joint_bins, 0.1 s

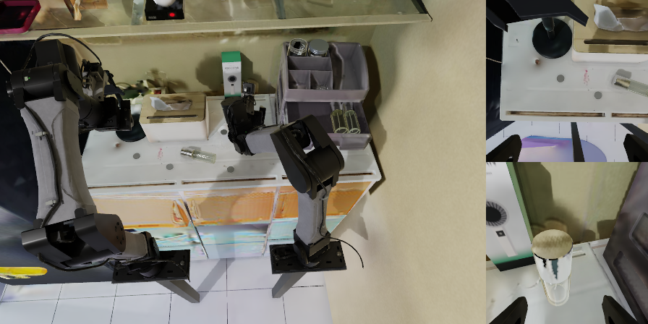R joints 29 106 57 22 41 17, 468 -86 73, 90 -25 -37, -26 -96 2, 69. L joints 14 77 99 -85 7 10, 273 269 250, 45 -1 -89, 3 -100 3, 92. Camera -178 -23 779, 52 -3 -85, -6 -100 0

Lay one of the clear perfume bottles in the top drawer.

127 131 129 129 127 127 195 128 128 128 128 128 128 255
